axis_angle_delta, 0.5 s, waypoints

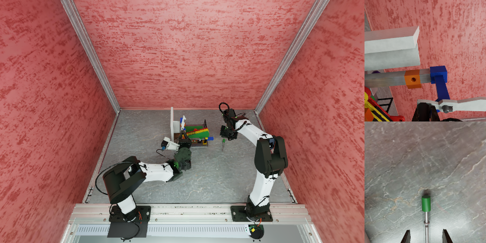R 428 -245 86, 31 -10 -95, -30 -96 0, 34. L 341 43 239, 100 5 3, -2 -14 99, 11. Camera -126 56 892, 64 -1 -77, 0 -100 1

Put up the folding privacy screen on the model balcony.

right position: 0.0 0.0 0.0; rotation: 0.41 0.00 0.91 0.6; gripper: 3.4
left position: -0.2 1.5 0.1; rotation: 1.00 0.01 0.02 24.3; gripper: 0.0
